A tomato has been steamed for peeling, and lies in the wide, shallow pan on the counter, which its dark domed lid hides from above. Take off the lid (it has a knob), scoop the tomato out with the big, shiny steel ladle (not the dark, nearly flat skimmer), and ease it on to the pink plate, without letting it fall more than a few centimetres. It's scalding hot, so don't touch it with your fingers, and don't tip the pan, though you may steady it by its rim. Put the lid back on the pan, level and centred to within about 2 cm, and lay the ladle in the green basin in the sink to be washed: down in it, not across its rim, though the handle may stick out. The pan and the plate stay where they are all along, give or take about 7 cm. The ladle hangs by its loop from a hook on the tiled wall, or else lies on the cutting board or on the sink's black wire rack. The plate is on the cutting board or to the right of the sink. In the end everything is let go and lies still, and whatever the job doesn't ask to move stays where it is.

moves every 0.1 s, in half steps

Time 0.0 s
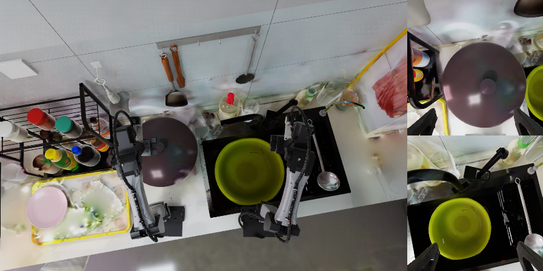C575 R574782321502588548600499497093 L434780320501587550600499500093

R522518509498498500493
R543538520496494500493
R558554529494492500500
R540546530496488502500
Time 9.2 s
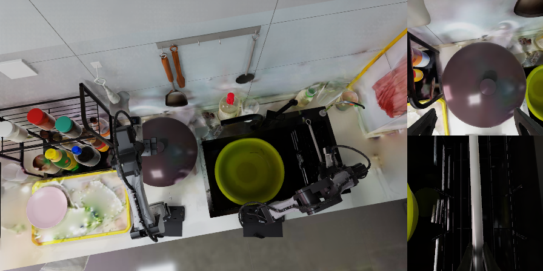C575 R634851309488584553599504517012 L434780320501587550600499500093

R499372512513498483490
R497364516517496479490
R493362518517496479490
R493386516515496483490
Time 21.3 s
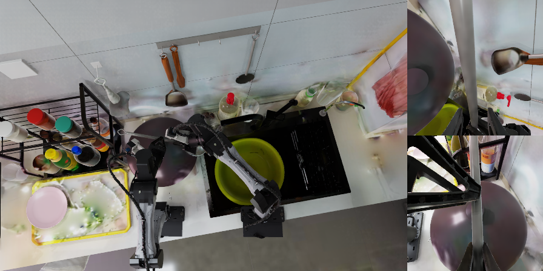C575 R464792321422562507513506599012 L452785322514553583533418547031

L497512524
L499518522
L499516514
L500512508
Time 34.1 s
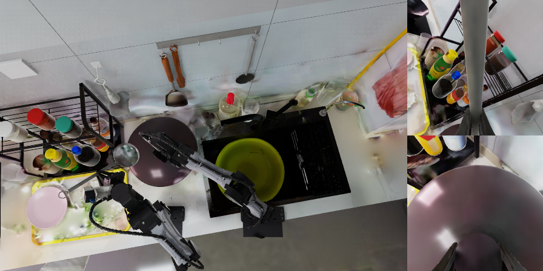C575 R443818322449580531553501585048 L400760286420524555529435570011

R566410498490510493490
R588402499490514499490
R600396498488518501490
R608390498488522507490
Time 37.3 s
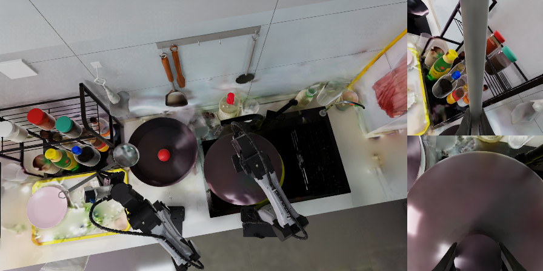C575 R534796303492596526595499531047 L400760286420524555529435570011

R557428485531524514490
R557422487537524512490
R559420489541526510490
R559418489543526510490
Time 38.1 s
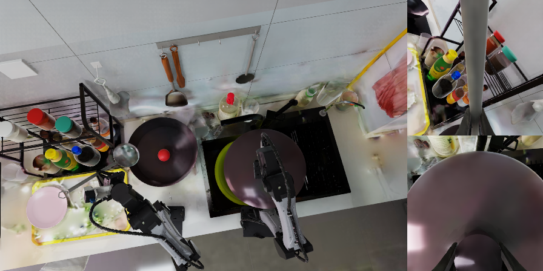C575 R555785299507589545599490504047 L400760286420524555529435570011

R568352532576538502490
R568348536578538500490
R548366533570528504490
R550358533572530502490
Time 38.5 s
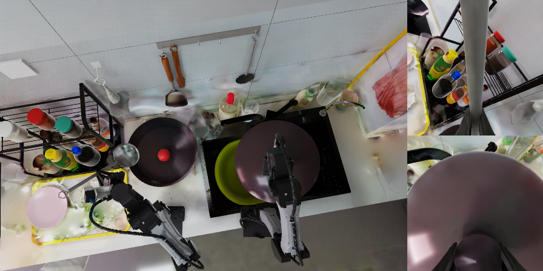C575 R565776302520581555598485487047 L400760286420524555529435570011

R554350531576532498490
R545360526570526500490
R531376522564520502490
R517392517556512505490
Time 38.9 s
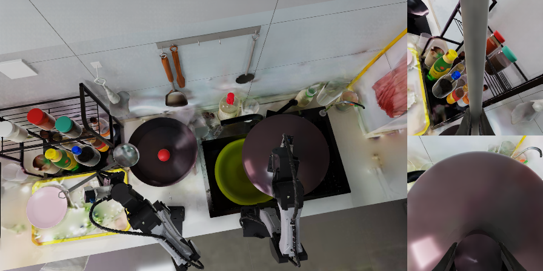C575 R570771304528575560596483477047 L400760286420524555529435570011

R509400513552508507490
R507402512552506507490
R505400510554506507490
R505408510550506507490
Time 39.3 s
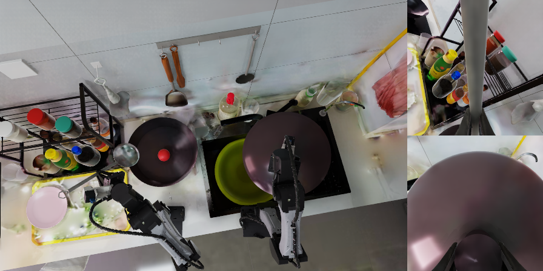C575 R570768304528572564596484475047 L400760286420524555529435570011

R503426512542504506490
R503450518528504504490
R499474524516502503490
R497484522510500503490
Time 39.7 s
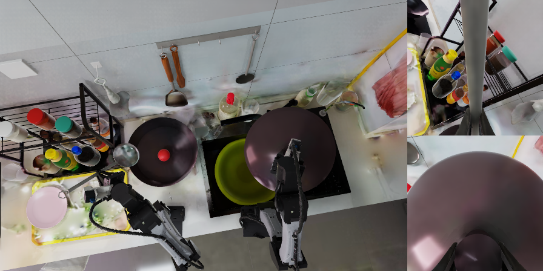C575 R571759303529561574595491471047 L400760286420524555529435570011

R497490518506498500490
R497494512
R498496504
hold
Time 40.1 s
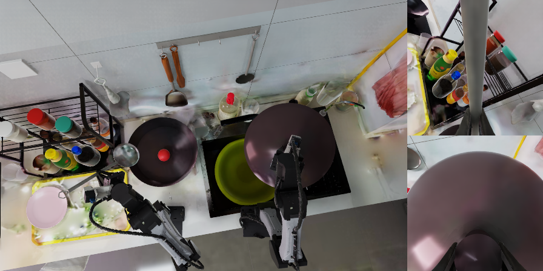C575 R571758306529560575595491470047 L400760286420524555529435570011

R496502498
R496502496
R498502496
R498502496
R498502498
hold
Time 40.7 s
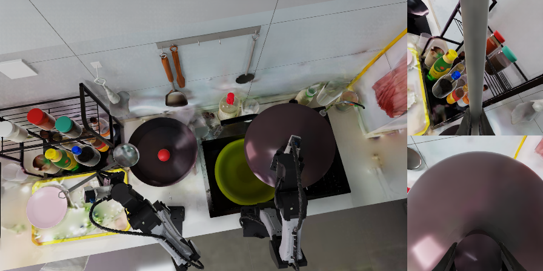C575 R571758306528560575595491471047 L400760286420524555529435570011

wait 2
L507512518495510512490
L512524539493520522490
L519532553490528532490
L519520553492528540490
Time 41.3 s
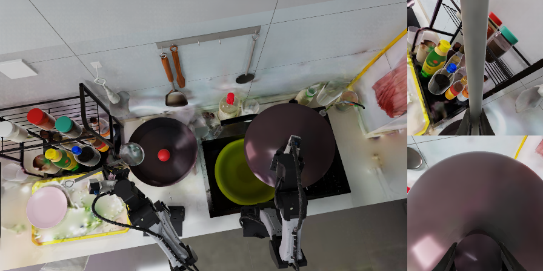C575 R571758306528560575595491471047 L402768293426524563541441570011

L523508553495528548490
L525504553497528552490
L529510550499528550490
L528514546499524548490
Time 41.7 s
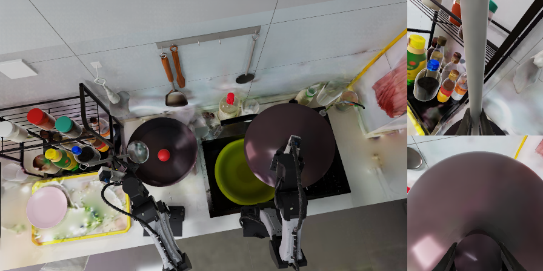C575 R571758306528560575595491471047 L407776302435516574561453564011

L522502533502518540490
L520506531500516536490
L520514531498514532490
L520526531496514530490
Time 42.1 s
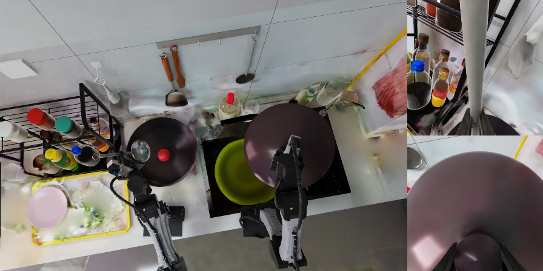C575 R571758306528560575595491471047 L411785309443511581575467557011

L518542529491510526490
L511544523491506522490
L503532516493502518490
L497530514491498516490
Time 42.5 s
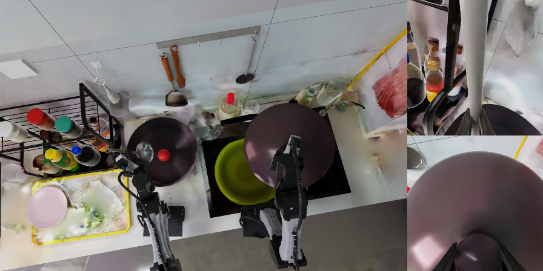C575 R571758306528560575595491471047 L414795313447514584580475554011

L497524512491498514490
L497522510491498512490
L496520508493498510490
L498514508493496510490
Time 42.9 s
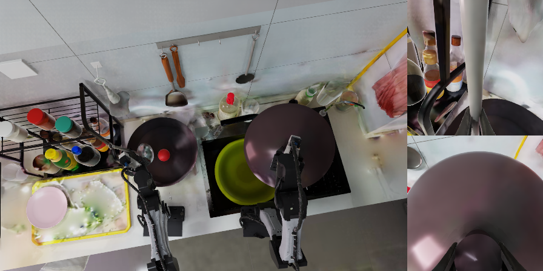C575 R571758306528560575595491471047 L415802315448518583581482555011

L498508508493496510490
L499504510493498510490
L496498506496496508490
L496498506494496508490
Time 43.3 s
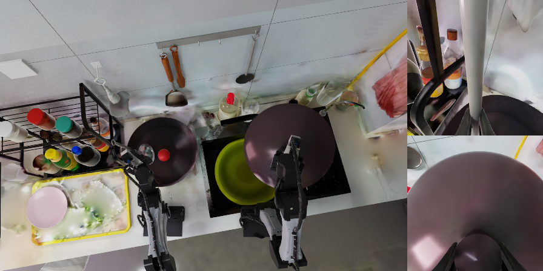C575 R571758306528560575595491471047 L416804317448521583582485555011

L498496508494496508490
L499492510492498508490
L498484506496496508490
L494474502502496508490
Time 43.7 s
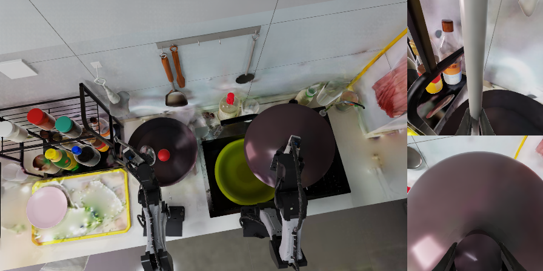C575 R571758306528560575595491471047 L417808319448526582582489556011

L492468500504496508490
L492468500506496506490
L494468500506496506490
L494468500506496506490
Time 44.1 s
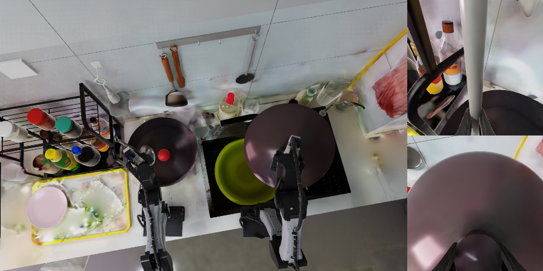C575 R571758306528560575595491471047 L417808319448526581582490556011

L494470500504496506490
L496480500
L498492500
hold
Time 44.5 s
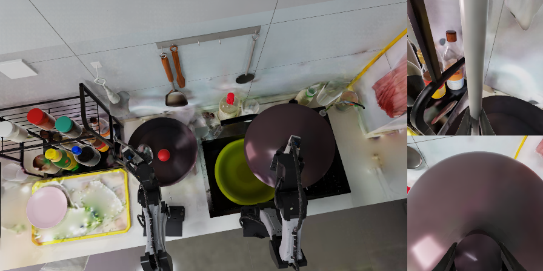C575 R571758306528560575595491471047 L416804319446523581581491557011

hold
hold
L506512496
L510522495
L510530495
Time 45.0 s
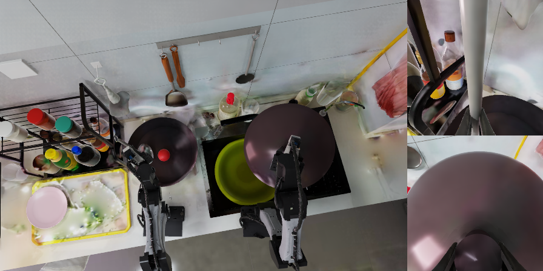C575 R571758306528560575595491471047 L416804319446522581582492557011

L504544494
L551544521486510493490
L603536550477520489490
L650530568468524490490
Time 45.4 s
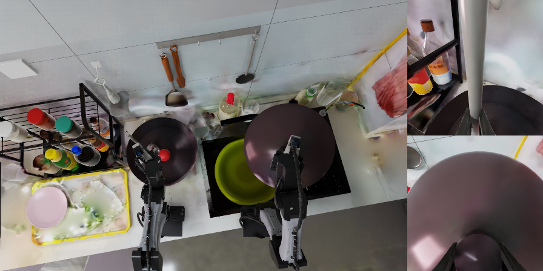C575 R571758306528560575595491471047 L425808322453527584586494550011

L657518565466512494490
L658522539476502491490
L653524518489496485490
L554530469508470472490
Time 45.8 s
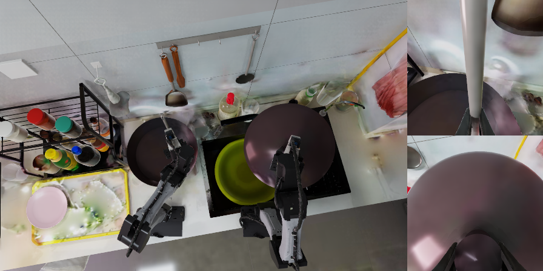C575 R571758306528560575595491471047 L460809334468539586593497536011

L454530433522444463490
L414548425520446457490
L420552431518454459490
L435552446514464463490
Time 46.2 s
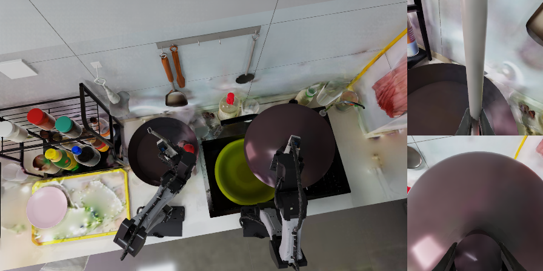C575 R571758306528560575595491471047 L453811326459537583581473552011

L444552455514468465490
L448554457512472465490
L452554457512474465490
L454554457512474463490
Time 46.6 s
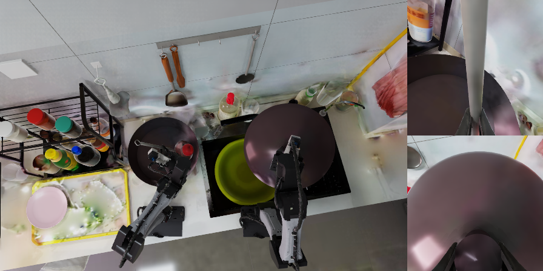C575 R571758306528560575595491471047 L447816321455537581568455558011

L458556458512476461490
L462556460512476459490
L462558460512476457490
L464558460512476457490
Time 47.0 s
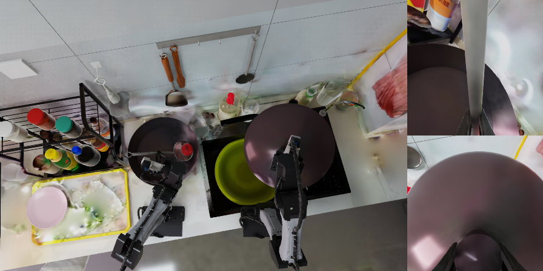C575 R571758306528560575595491471047 L441821316453539580552439560011

L464560460513474455490
L476550469506482466490
L485538479501488478490
L493528488499494486490
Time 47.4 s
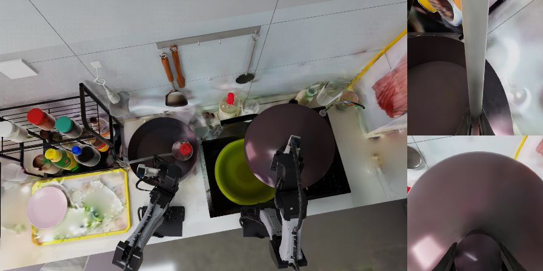C575 R571758306528560575595491471047 L438824312453540579538428559011

L495528490496494492490
L493526490496494494490
L493526490496494496490
L493522490494496498490
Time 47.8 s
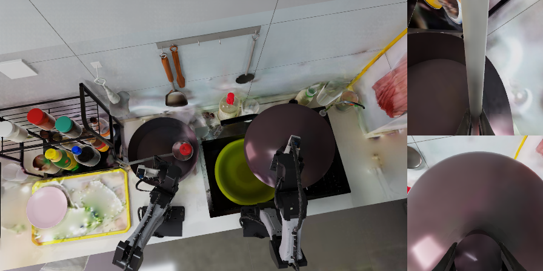C575 R571758306528560575595491471047 L438826312453542578535427559011

L494516492
L498508496
hold
hold
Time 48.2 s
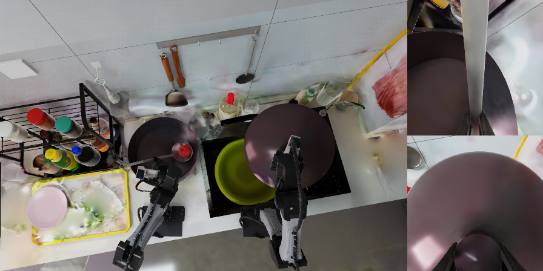C575 R571758306528560575595491471047 L438828311453543577533428561011

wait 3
R471500510498486504490 L498492500506498492490
R443498523496472508490 L494486498515496485490
R441498523493472510490 L494486498515496483490
R429492524495466512490 L494478498519494479490
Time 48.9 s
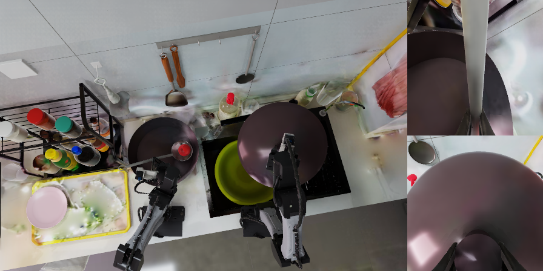C575 R565759309519563575598493481047 L437827310454542578528423558011

R423490524495464512490 L496472500521494477490
R431490514495468510490 L498478500517496481490
R425484510497464512490 L498462502523496477490
R419484508495462512490 L500448504528496473490
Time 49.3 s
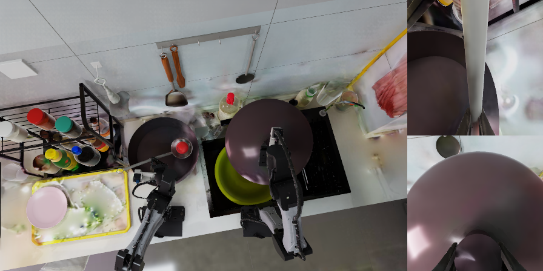C575 R554760312504567574600497498047 L436823310456539581519416551011

R430486504495466510490 L500448504525496477490
R422490502493464512490 L482434499521490483490
R420492498493462512490 L464418496519486489490
R426490496493466510490 L460416494516484493490
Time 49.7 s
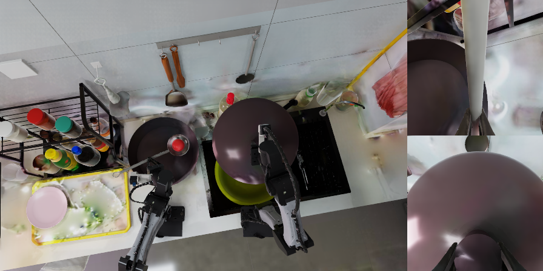C575 R543759314488569571599502514047 L432818309452537580510412546011

R426488494493466510490 L455416485512484499490
R428490492493468510490 L453426479502486506490
R426490490493466510490 L442426471495482510490
R441490489495472510490 L455436476495488510490
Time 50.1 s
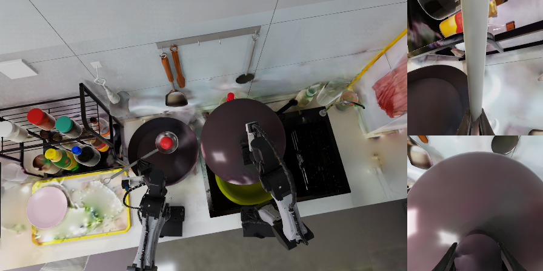C575 R533759314476571566596506528047 L423809305442536573505412547011

R439490487493470510490 L460436470495488510490
R433490484493470510490 L458438464493488510490
R423488484493466512490 L450430455491484512490
R433492482493470510490 L460434462495488510490
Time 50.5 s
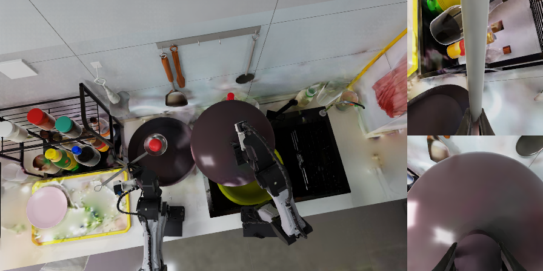C575 R524759314466573560591510540047 L414802299432537563503415553011

R433494482493470510490 L466436458493490510490
R429492480493468510490 L469440452491488510490
R419490480491464512490 L463434440491484512490
R431490480493470512490 L473440452493488510490
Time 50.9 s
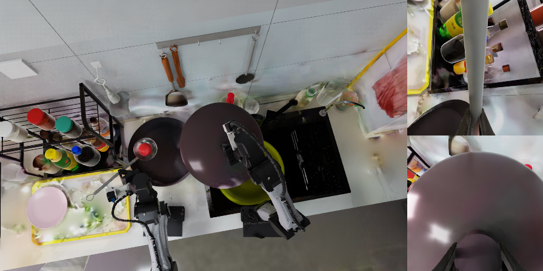C575 R515760313457574552585513551047 L408796290424538553499418558011

R425494478491468512490 L475440449493486510490
R419496476491466512490 L477440445491486510490
R403494477489462511490 L472434434491480510490
R425494480491470512490 L483446453496488508490
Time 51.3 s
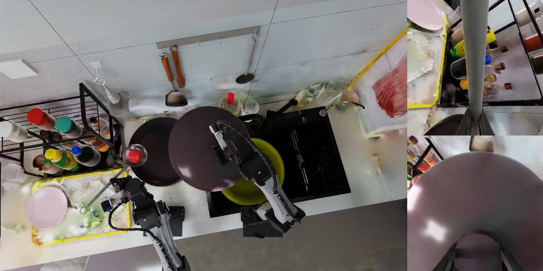C575 R504761312449575542577518561047 L402789280416538540493421561011

R423498480491470510490 L486450459496488508490
R423504476491470510490 L486454461494486508490
R405506475489464509490 L479446451494478508490
R421504478491470510490 L482450463498484508490
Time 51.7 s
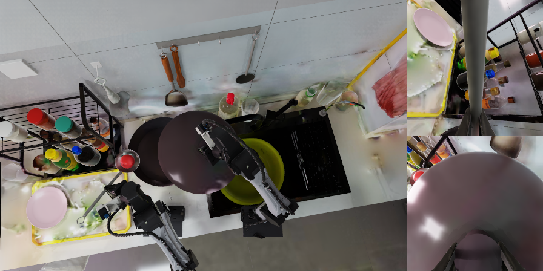C575 R493765310445577532570521569047 L399785273412538528487423563011

R425510484490472507490 L478454465498482508490
R427518484490474505490 L476458469496482508490
R417526483490472503490 L470454464496476506490
R431520482490476503490 L477456477500484508490
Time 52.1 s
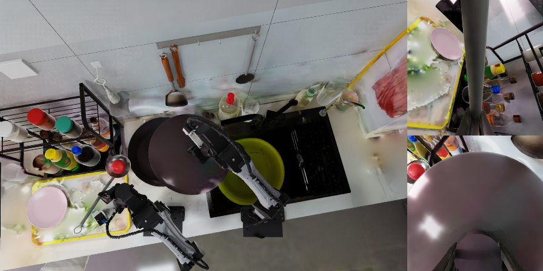C575 R483771311445580523564523574047 L395782266409539514478426563011

R437528486490480501490 L473460476500484508490
R440530493492482500490 L467462474500480508490
R434540496492482498490 L455458472500474508490
R444530495494484500490 L463454486503482510490
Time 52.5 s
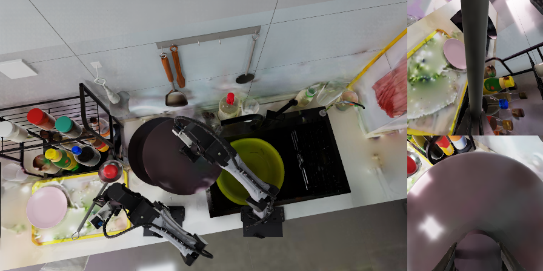C575 R475779312447583517560523577047 L390783261409542500467429563011

R446536501496486498490 L457454484505482512490
R448536505500488496490 L449454475505476514490
R441544511502486494490 L438452469503470514490
R452534505502488496490 L451452481503480514490
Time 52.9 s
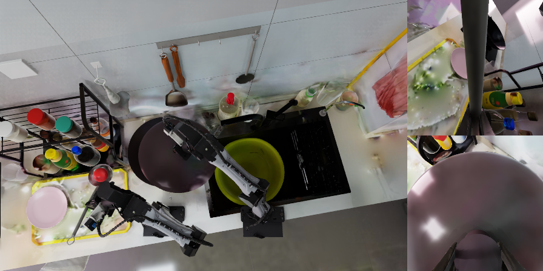C575 R468787315451586515558520579047 L383784257411545487457432559011

R451536509504490496490 L443456479505480516490
R451534513508490494490 L435456472505478516490
R441542521510490495490 L420458466505472516490
R451534515508490496490 L433460480505482516490
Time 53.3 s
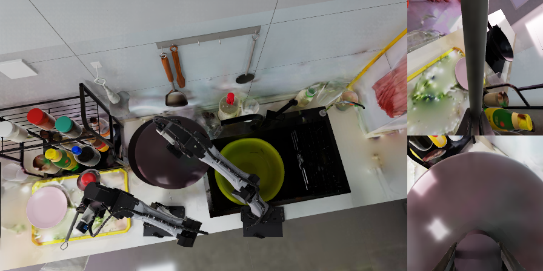C575 R460795319455587517557514581047 L374786252415547475448434554011

R453536513508490494490 L431462482505484518490
R455534514510492495490 L429464476507484520490
R447538517512490495490 L418464467507480520490
R453532511510492497490 L429462476507484520490
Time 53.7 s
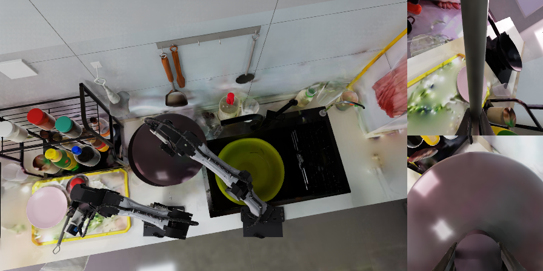C575 R455802322458588521556508583047 L365789248419548467442435549011

R458534506508492496490 L427464480507488520490
R462532502506494498490 L425466476507488522490
R458536500506494500490 L416472467507486522490
R464532498504494500490 L427470476507490520490
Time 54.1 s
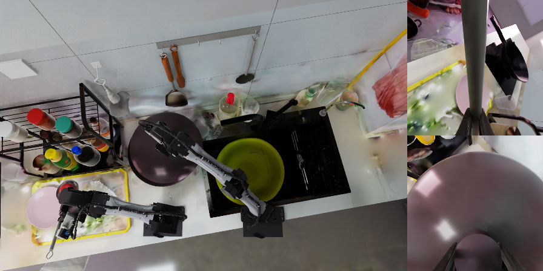C575 R449809325459588524554502584047 L354794243423549459436436543011

R470536492 L429472476507492520490
R479540489 L425472472507492522490
R481544487 L416478463505490522490
R483538485 L429476472505494520490
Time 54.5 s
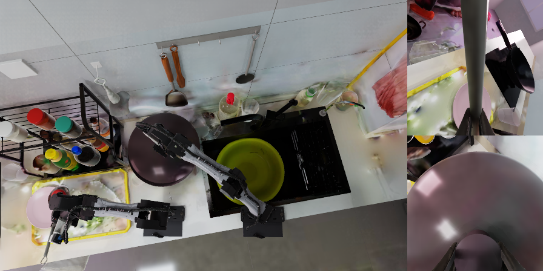C575 R446814325459588525554501584047 L345800237426550454433436538011

R485532485 L431480472501496520490
R487528485 L430480470499498520490
R489528485 L422484462497496520490
R493522486 L432480468497498518490
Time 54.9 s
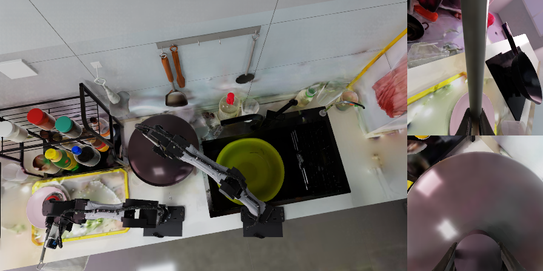C575 R444818325459588525553501585047 L338807231429550451431436535011

R493512486 L437476475493502516490
R497508484 L441468479493504518490
R499508482496496498490 L443466479491504518490
R499508482494496498490 L449468481491504516490
